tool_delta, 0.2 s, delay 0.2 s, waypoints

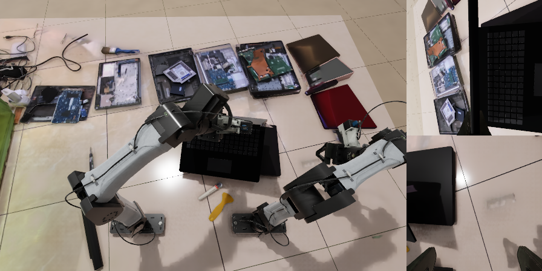R 433 697 290, -16 89 42, 98 21 -7, 85. L 54 566 350, 46 73 50, -10 60 -79, 7. Camera 904, -1 88 47, 100 1 0

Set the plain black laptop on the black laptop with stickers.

R500500500500500501501 L518484514511483492493
